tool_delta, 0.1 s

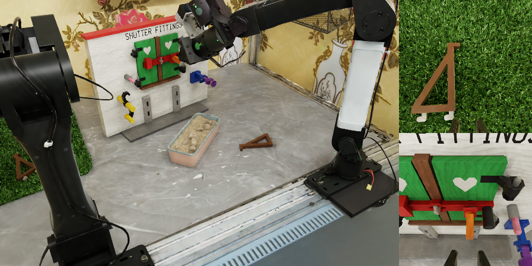R -43 320 851, -54 53 65, 78 0 63, 19. L -397 470 624, -53 75 40, 56 -5 82, 17. Camera 545, 0 56 83, 100 0 0

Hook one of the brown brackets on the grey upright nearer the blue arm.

R498504495498499500499 L502490509506498498501
